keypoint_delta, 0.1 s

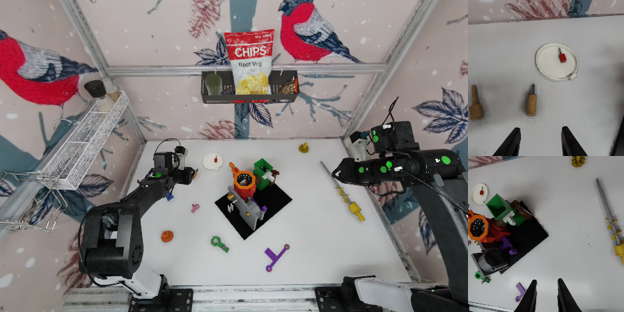R 319 493 345, -21 84 50, 97 25 0, 22. L -206 689 500, 26 67 70, 96 -12 -25, 41. Camera 798, -1 76 65, 100 1 0

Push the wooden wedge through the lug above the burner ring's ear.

R500500500495499500504501500 L480500511474521497461519479
